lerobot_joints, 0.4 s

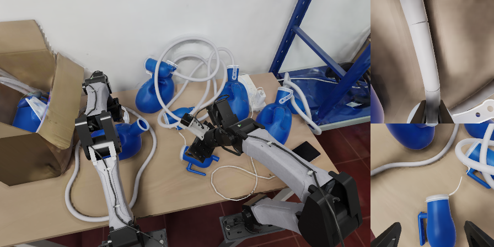R joints 19 66 50 -39 -20 -26, 261 -45 149, 39 50 -78, 78 -62 -1, 84. L joints 7 145 134 -70 7 -86, 521 241 34, 15 -10 -98, 99 4 14, 15. Camera -117 56 793, 59 -11 -80, -19 -98 0
{"right_j1.pos": 18.9, "right_j2.pos": 66.1, "right_j3.pos": 49.7, "right_j4.pos": -38.9, "right_j5.pos": -19.5, "right_j6.pos": -26.3, "right_grip.pos": 91, "left_j1.pos": 6.7, "left_j2.pos": 144.6, "left_j3.pos": 133.7, "left_j4.pos": -70.5, "left_j5.pos": 7.2, "left_j6.pos": -86.4, "left_grip.pos": 16}

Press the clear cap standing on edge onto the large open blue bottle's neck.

{"right_j1.pos": 18.9, "right_j2.pos": 66.1, "right_j3.pos": 49.7, "right_j4.pos": -38.9, "right_j5.pos": -19.5, "right_j6.pos": -26.3, "right_grip.pos": 91, "left_j1.pos": 3.6, "left_j2.pos": 129.0, "left_j3.pos": 124.8, "left_j4.pos": -66.1, "left_j5.pos": 3.0, "left_j6.pos": -82.0, "left_grip.pos": 0}
